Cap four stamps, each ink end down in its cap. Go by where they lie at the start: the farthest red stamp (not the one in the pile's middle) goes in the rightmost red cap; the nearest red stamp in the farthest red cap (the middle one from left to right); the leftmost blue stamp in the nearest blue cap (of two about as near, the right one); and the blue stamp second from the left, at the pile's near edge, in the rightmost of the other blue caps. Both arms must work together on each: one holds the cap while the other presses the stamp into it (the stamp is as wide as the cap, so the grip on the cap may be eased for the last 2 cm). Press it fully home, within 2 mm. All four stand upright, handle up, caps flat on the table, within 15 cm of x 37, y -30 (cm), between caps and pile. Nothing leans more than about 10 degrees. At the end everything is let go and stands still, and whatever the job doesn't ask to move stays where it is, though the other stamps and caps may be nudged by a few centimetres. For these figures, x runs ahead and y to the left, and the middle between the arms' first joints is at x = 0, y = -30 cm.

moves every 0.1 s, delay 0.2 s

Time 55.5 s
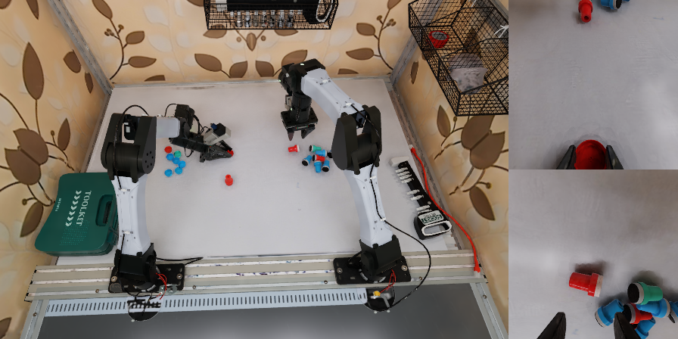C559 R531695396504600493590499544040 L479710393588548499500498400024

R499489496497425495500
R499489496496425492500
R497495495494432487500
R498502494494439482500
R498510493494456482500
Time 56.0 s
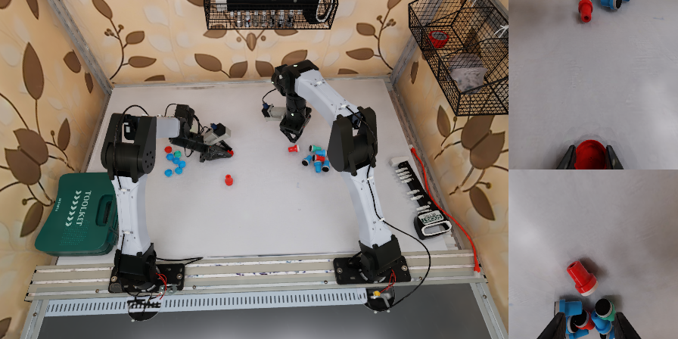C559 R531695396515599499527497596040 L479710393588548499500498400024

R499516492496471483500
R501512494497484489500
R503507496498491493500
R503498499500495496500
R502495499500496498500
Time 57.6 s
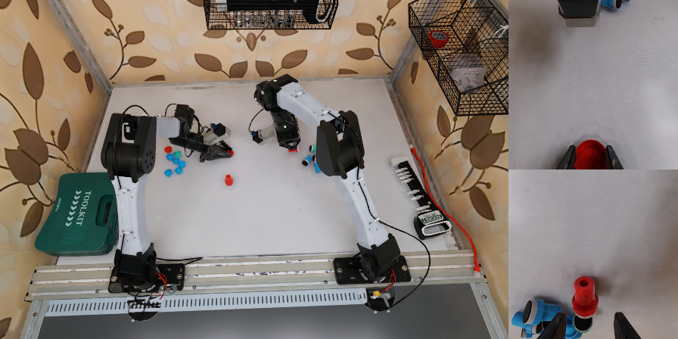C559 R531701395531595503495499600040 L479710393588548499500498400024

R500494497
R500494498
R499494498
R499494498
R499495498
R499495498
R499495498
R499495498
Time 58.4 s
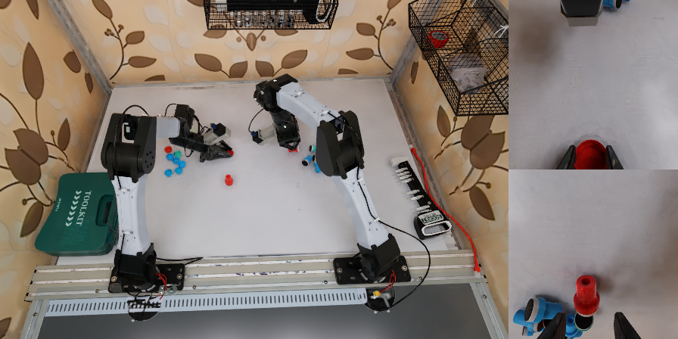C559 R531701395531595503494499600040 L479710393588548499500498400024

R499495498
R499495498
R499498497
R498500497
R498507497500499498500
R497513497500499496500
R497517498501499495500
R498521499501500495500
R499524499501501496500
R500523501501502497500
R500517501
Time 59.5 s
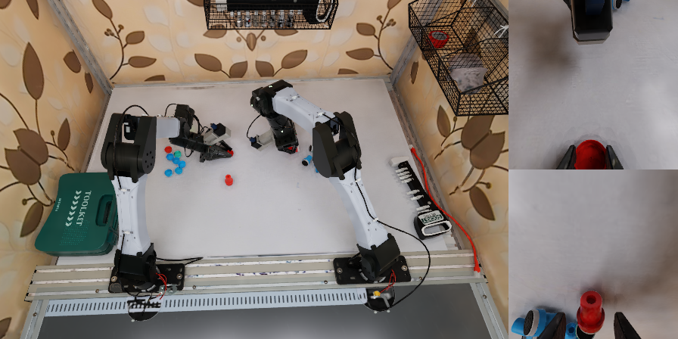C559 R530707393536593503492500600040 L479710393588548499500498400024

R499510502
R499506501
R499502501
R499502501
R499502501
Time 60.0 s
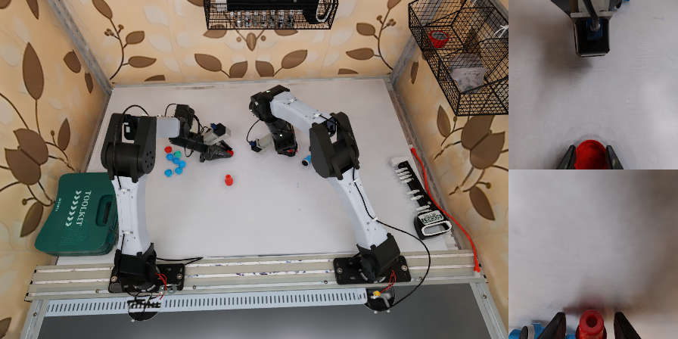C559 R530708394538593503492500600040 L479710393588548499500498400024

R499502501
R499503501
R499503501
R499502501
R499502501
R499502501
R499502501
R499502501
R499502501
R499502501
R499502500
R500502500
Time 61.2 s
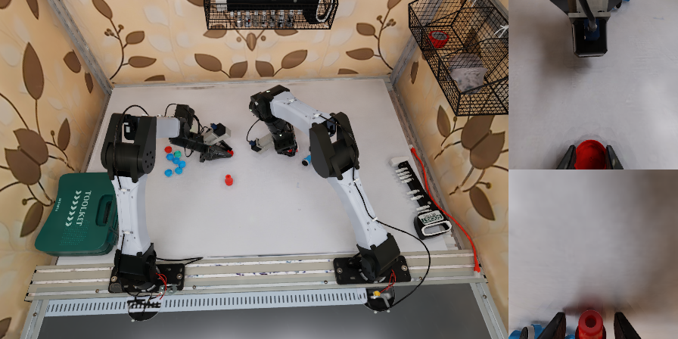C559 R530708394538593504493499600040 L479710393588548499500498400024

R500502500
R500503500500500500483
R500503500500500500483
R500503499499500500482
R500504498499500500492
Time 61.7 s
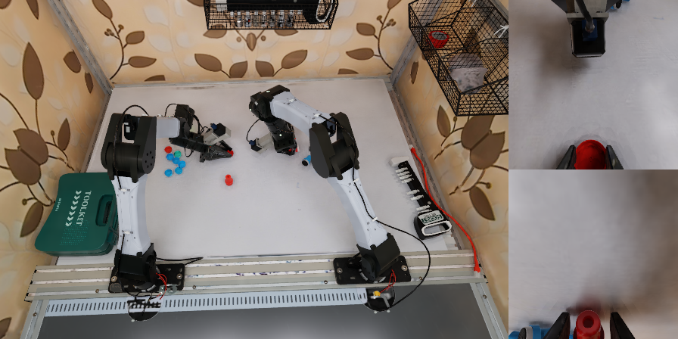C559 R530708394538593505493498600023 L479710393588548499500498400024

R500504498499500500489
R500504497498500500492
R500504497498500500492
R500504498499500501493
R500504497
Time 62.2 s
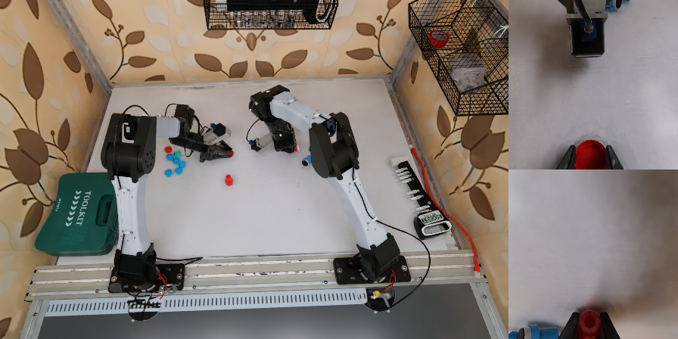C559 R530708394538592505493498600017 L479710393588548499500498400024

R500500497
R500496497
R499480498498500508490
R499465497498500514490
R496447497498500521490
R495430498499500527490
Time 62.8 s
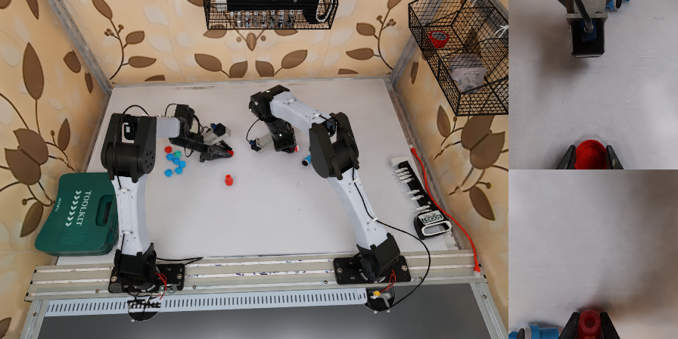C559 R530708394536593503493499600017 L479710393588548499500498400024

R481431497500500536490
R467441494500501544490
R448461490499501557490
R434477491500502568490
R422481496503503577490
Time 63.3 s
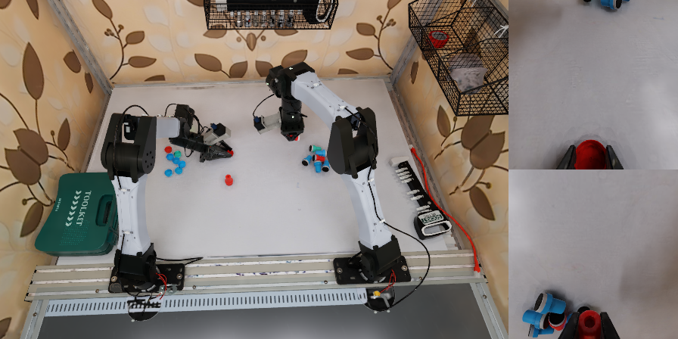C559 R524693393489599497500503600017 L479710393588548499500498400024

R413474505508504583490
R410462514513506585490
R410451518517507585490
R416447519519506573490
R419447514519505565490
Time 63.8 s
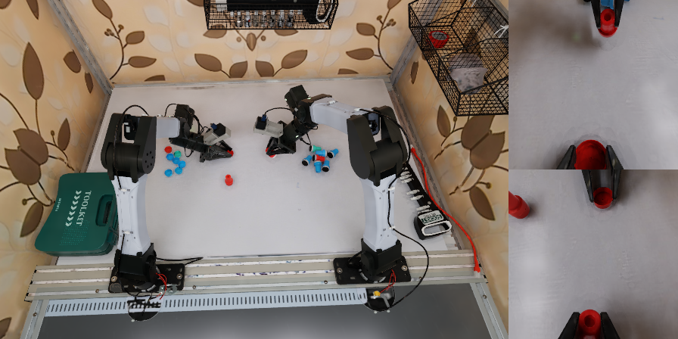C559 R504701388428570498509513599017 L479710393588548499500498400024

R430460506516502552490
R442478501513499541490
R458489497510498531490
R473490496508498522490
R485477500509498516490
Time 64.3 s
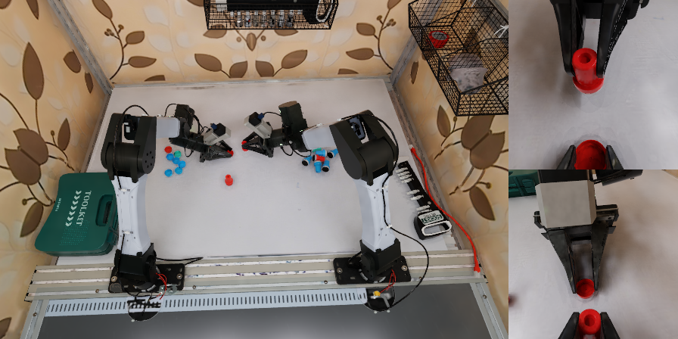C559 R484701391406533509512509599017 L479710393588548499500498400024

R493469503510498511490
R496473501509498508490
R497479499507498506490
R497481498506498505490
R498483498506497505490
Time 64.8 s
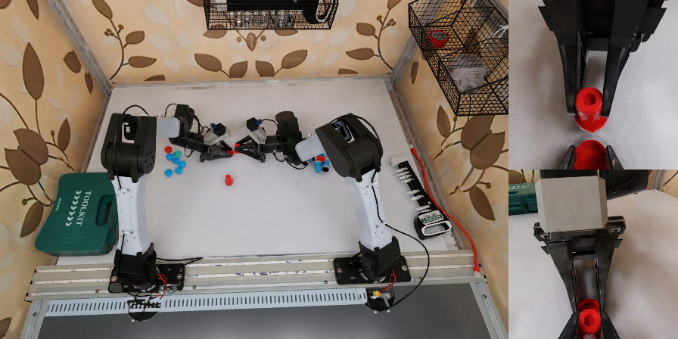C559 R481699391403524510512507599017 L479710393588548499500498400024

R498484497505497504490
R498484497505497504490
R498484498505498504490
R498484498505498504490
R498484498505498504490
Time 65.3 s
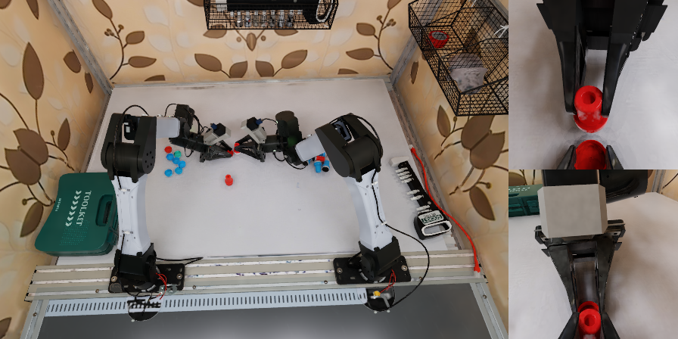C559 R481699391403523510512507599017 L479710393588548499500498400024

R498484498506498504490
R498484498506498504490
R498486498505498504490
R499487497504498503490
R499488497504498503490
R499488497504498503490
R499489497504498503490
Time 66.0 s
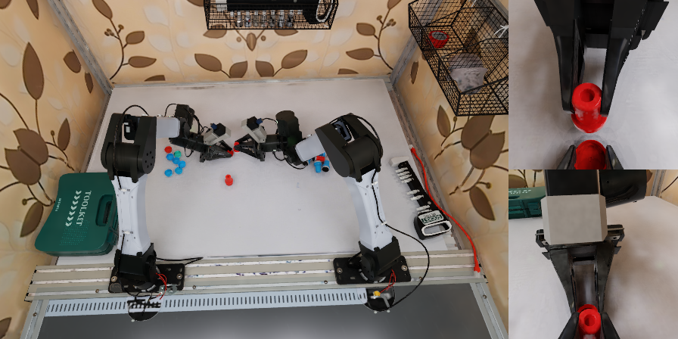C559 R481698392403522510512506599017 L479710393588548499500498400024

R499489497504498503490
R499489497503498502490
R499490497503498502490
R499490497503498502490
R499490497503498502490
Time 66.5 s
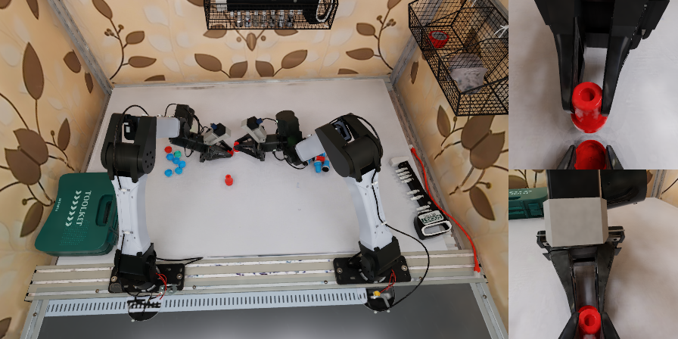C559 R481698392403521510511505599017 L479710393588548499500498400024

R499490497503498502490
R499490498503498502490
R499490498503499502490
R500491499503499502490
R500491499503499502490
R500491499503499502490
R500491500503500502490
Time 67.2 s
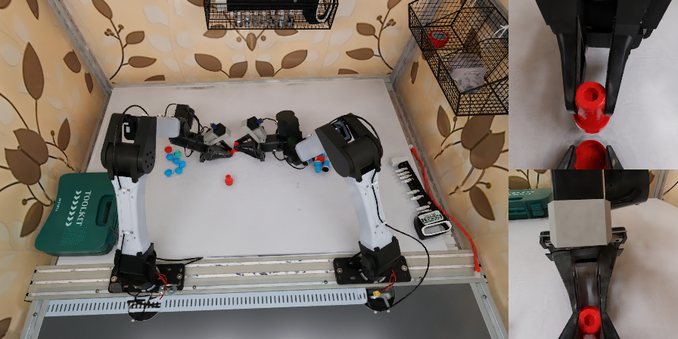C559 R481697391403521509510505599017 L479710393588548499500498400024

R500492500503500501490
R500492500
R500492500
R500492500
R500492500
R500492500
R500492500
R500492501
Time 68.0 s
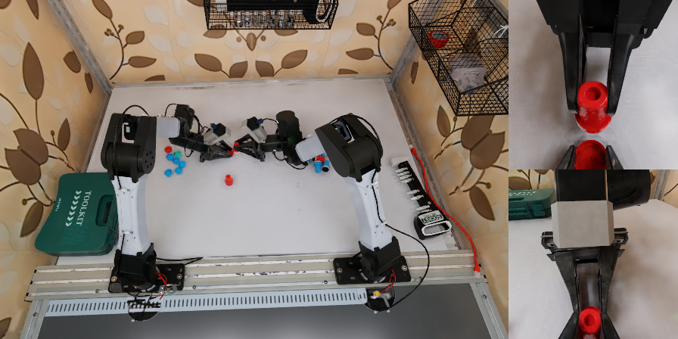C559 R481697391402520509510505599017 L479710393588548499500498400024

R499493501
R497495501
R495495501
R490498502
R485501503
R487506504
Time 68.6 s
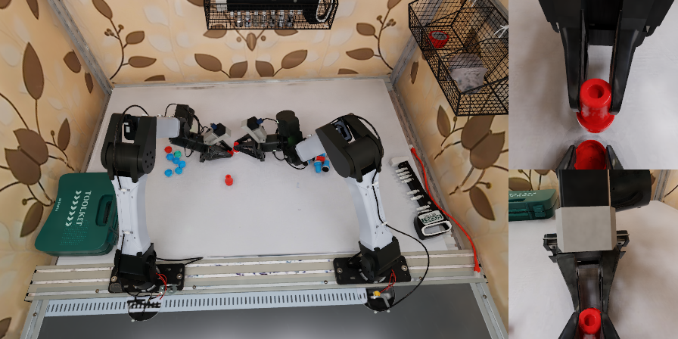C559 R480696390402520508509504599017 L479710393588548499500498400024

R491511506
R496517507
R499519507
R499516506
R499511506
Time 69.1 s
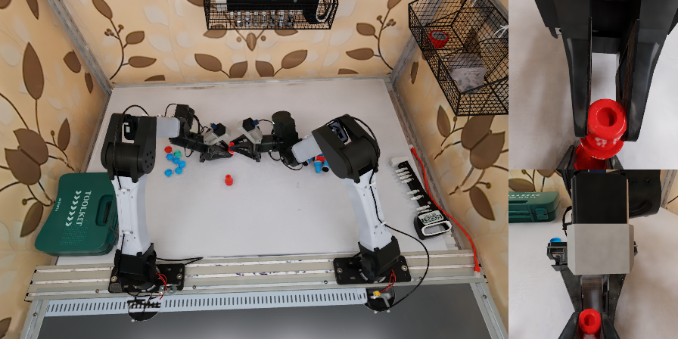C559 R477697389402519508508502600017 L479710393588548499500498400024

R499510507
R499511506
R499511506
R499511506
R499511506
R499511506
R499510505
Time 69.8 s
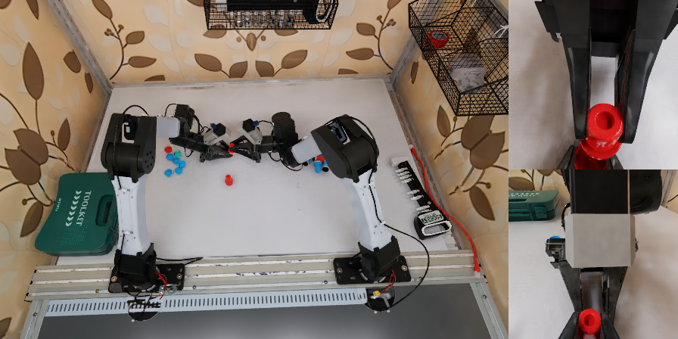C559 R477697390402518508508501600017 L479710393588548499500498400024

R500506503
R500503502
hold
hold
L500500500500500500514
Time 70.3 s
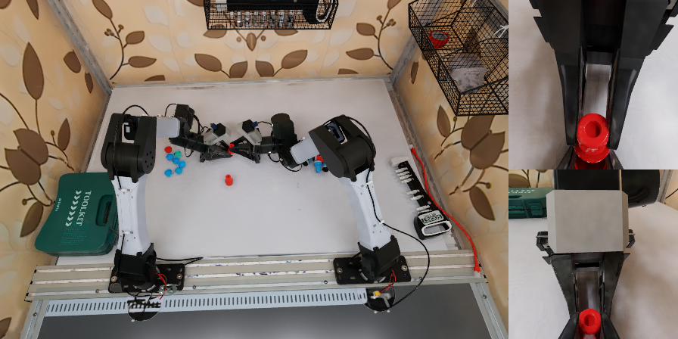C559 R477699391402519509510502600017 L479710393588548499500498400024

L500500500500500500513
R497502500 L500500500500500500508
R495502500
R494502500
R493501499
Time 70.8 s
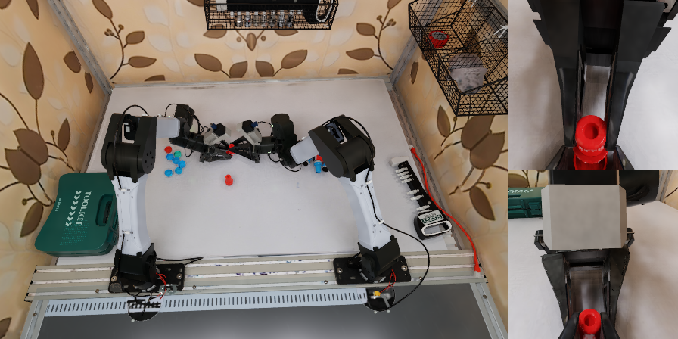C559 R476700391402519509510503599017 L479710393588548499500498400037

R495500499
R497499499
hold
hold
hold
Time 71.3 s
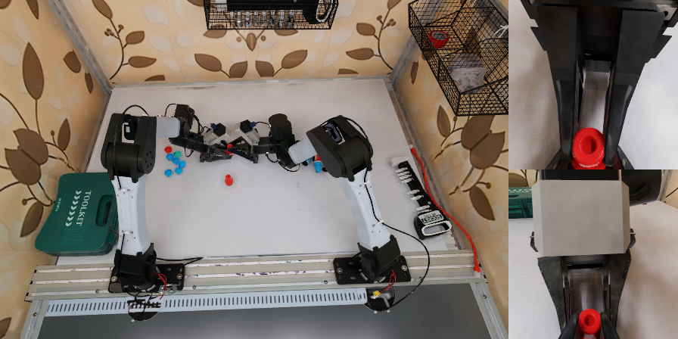C559 R475700391402519509510503599017 L479710393588548499500498400037

hold
hold
hold
hold
R499500499
hold
R499500500
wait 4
R500501500 L500499500
R500503500 L500498500
R500506500 L500498500
R500509500 L500497500
R500512499 L500497500
R500513499 L500497500
R501515499 L500497500
R502518498 L500497501
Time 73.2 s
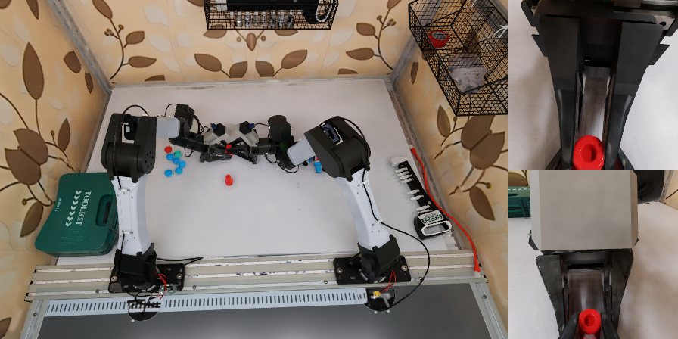C559 R474701392402517510510500600017 L479710393588548499500498400037

R502517497497500498490 L500497501
R503517496496500498490 L500497501
R503517496495500497490 L500497501
R503517496494500497490 L500497501
R503512496494500497490 L500497501
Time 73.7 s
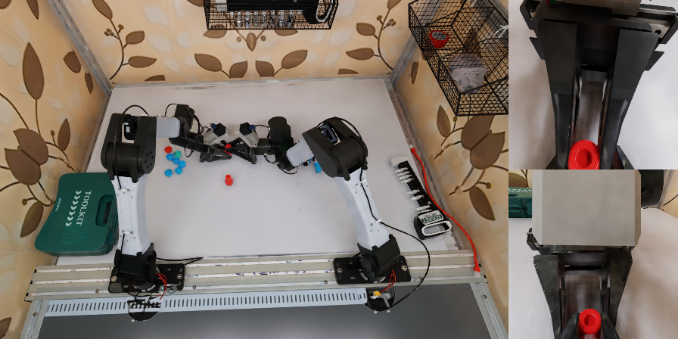C559 R474701392402515510510497600017 L479710393588548499500498400037

R503507496494500497490 L500497501
R503506496494500497490 L500498501
R503504496494500497490 L500498501
R503504496494500497490
R503504496494500497490
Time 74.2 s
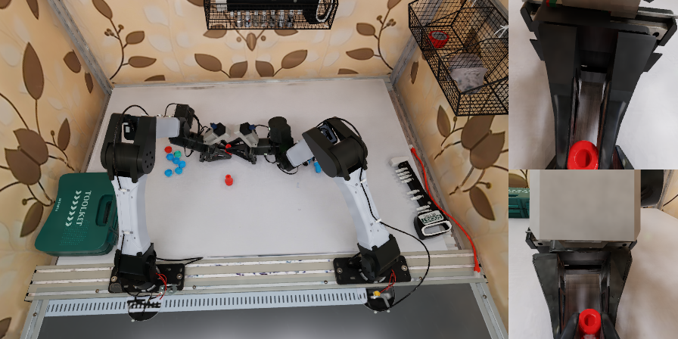C559 R474701392402515510510498600017 L479709393588548499500498400037

R503504496494500497490
R503504496495500497490
R503503496495500497490
R503501497497500498490
R503501497497500498490
R503501496497500498490
R503501496497500498490
R503501497497500498490
R503501497497500498490
R503501496497500498490
R503501496497500498490
R503501497497500498490
R503501497497500498490
R503501497497500498515 L501500500500500500513
R503501497497500498515 L501500500500500500513
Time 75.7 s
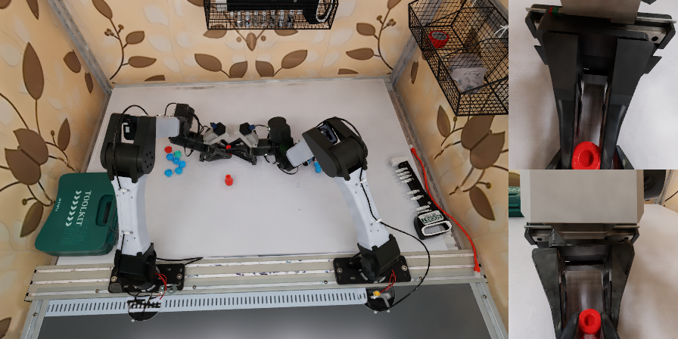C559 R474702392402517510510500600017 L479709393588548499499498400037

R507499498497500498512 L500493500500500500508
R511494500 L500486500
R521481501 L495471501
R528472499 L490459501
R529460499503499502500 L482460500
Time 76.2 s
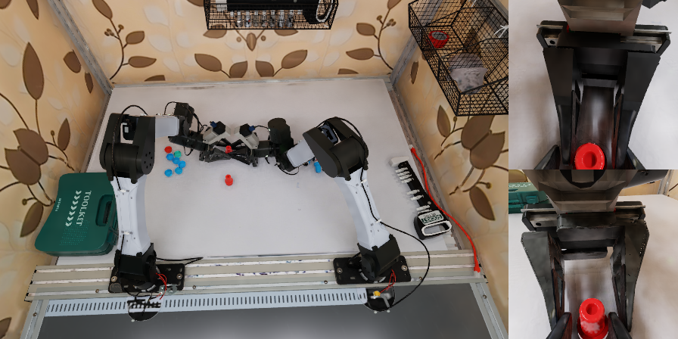C559 R477704390403521509511506599031 L479704394588548499499499400049

R523452499504498502500 L474466499
R515458497504497500500 L475483495496497500500
R510468495503497497500 L481495491494496500500
R525485490500497483521 L482502484494483499483
R543497487497497470521 L477505481495470499483
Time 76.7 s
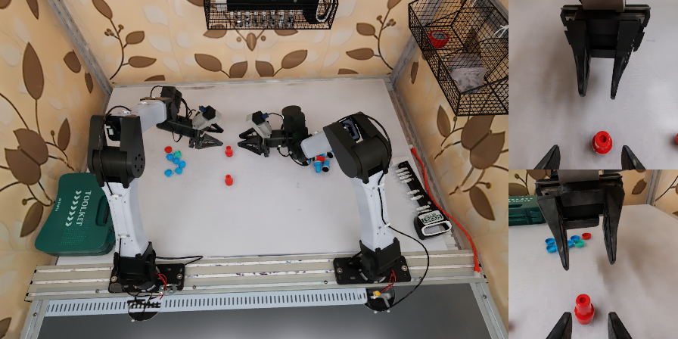C559 R485689392403520511512503599031 L472691396588548503501503400049

R565501484496497454511 L467504482497453499490
R581503482495497443500 L460498499502440500500
R593514472491496432500 L455495509505432500500
R605522462487496424500 L450493514505427499500
R612521455485496420500 L447490514506424499500
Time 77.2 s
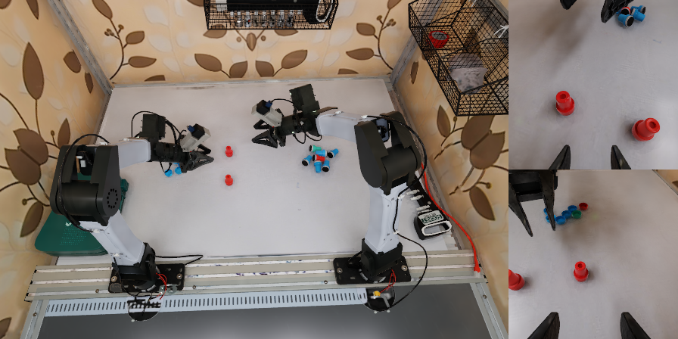C559 R501685393419558513514497599051 L462694378577551538547496412033

R616515453485495420500 L445489510506423498500
R598517459487495436500 L441490505506421498500
R576521467489495452500 L434494499505419498500
R550528478492496470500 L435501496504427498500
R532533487494497483500 L437508492503434499500
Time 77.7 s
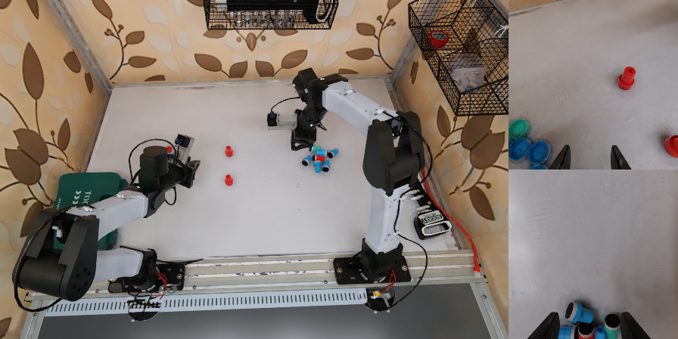C559 R534690385486599505511496599051 L449691375525550583596500471033

R518529493496497491500 L450523491502451500500
R510520499498498496500 L465533492502466501500
R505513503499498498500 L476530495503479501500
R503510502 L484520498505486500500
R503510500498498499500 L490503503508490499500
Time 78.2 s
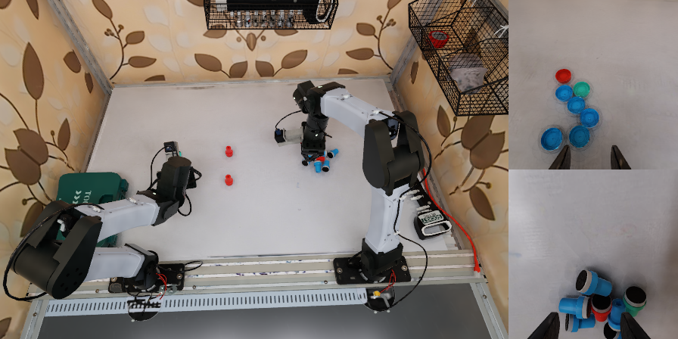C559 R541696381500600503508497600051 L437700371482553583598503520033

R503510499497498499500 L493497504508492499500
R503510499497499499500 L492497502506493500500
R503510498497499499500 L491500500504493500500
R503510498497499499500 L491502499503493501500
R503509498497499499500 L491502499503493501500
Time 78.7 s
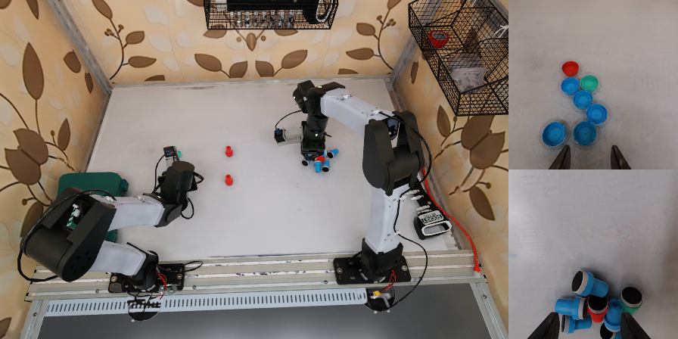C559 R541696382500600503508497600051 L436701372480550584597500523033

R503510498497499499500 L491502499503494501500
R503509498497499499500 L491502499503494501500
R504509498497499499500 L491502499503494501500
R504510497496499499500 L491503498502494501500
R504510497496499499500 L491503498502494501500
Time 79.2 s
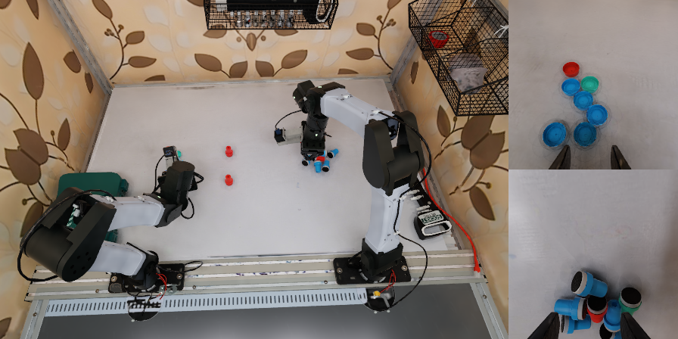C559 R541696382499600504508496600051 L436700372480550584597500524033

R503510497497499499500 L491503498502494502500
R503509497497499499500 L491503498502494502500
R504510497497499499500 L491503498502494502500
R504509498497499499500 L491503498502494502500
R503509498497499499500 L491503498502494502500
R503508498497499499500 L491503498502495501500
R503508498497499499500 L491503498502495501500
R503508498497499499500 L491504498502495501500
R503508498497499499500 L492503498502495501500
R503508498497499499500 L492503498502495501500
R503508498497499499500 L492503498502495501500
R503505498 L491503498502495501500
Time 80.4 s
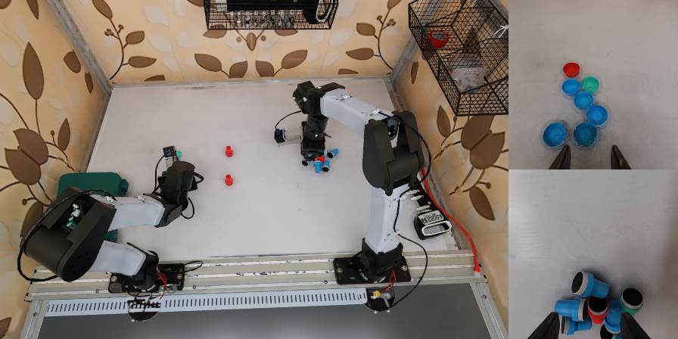C559 R541697382500600503507497600051 L436700372479549584597500524033

R502502499 L491503498502495501500
L492503499502495502500
L493503499502495501500
L493503499502495501500
L493502499501496501500
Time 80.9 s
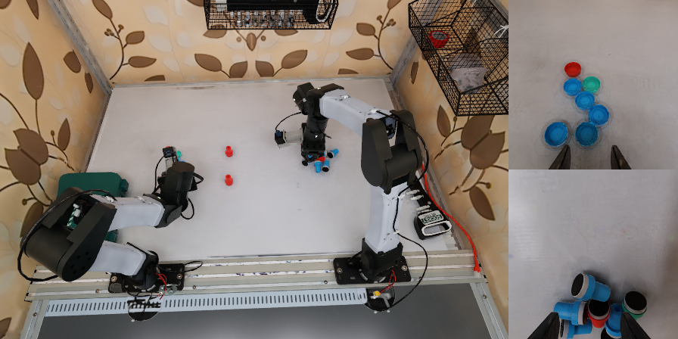C559 R542698382500600502507498600051 L436701372478549584597500525033

L493502499501496501500
L494502499501496501500
L494502499501496501500
L494502499501496501500
L494502499501496501500
L494502499501496501500
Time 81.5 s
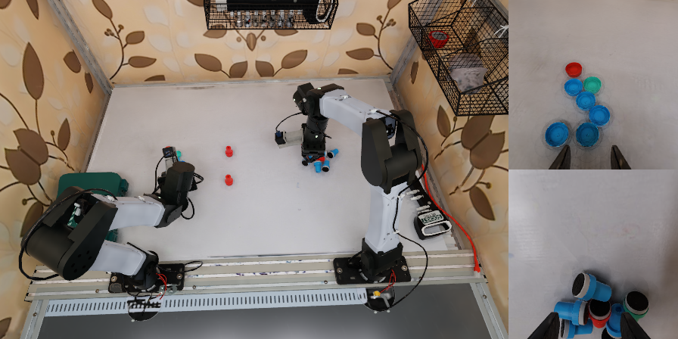C559 R542698381501600501507499600051 L436701372478549584597499525033

L494502499501496501500
L494502499501497501500
L496502499
L497501499
hold
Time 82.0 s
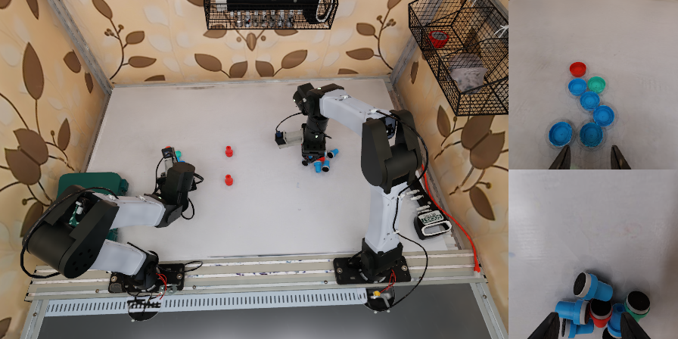C559 R542698381501600500507499600051 L435701371476548584596500528033

hold
hold
R500503500 L499503500500498501500
R500505500 L500506500500497501500
R501512501 L500511501500495500500
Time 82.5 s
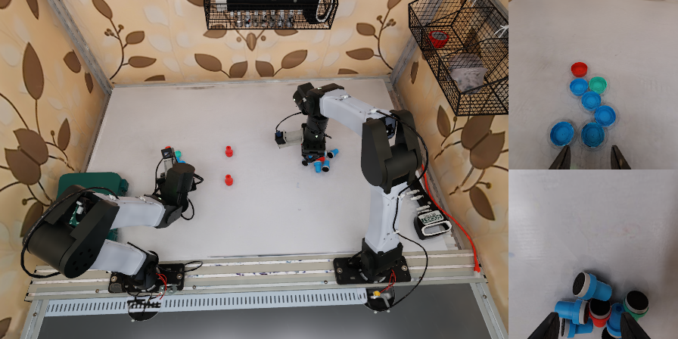C559 R542698382501600501507499600051 L434702371474548584596501529033

R501518501 L501513503501495499500
R501523501 L501514504502496499500
R500525500 L502513504503497499500
R499525501 L503510504504498498500
R499524501 L502508503504499498500
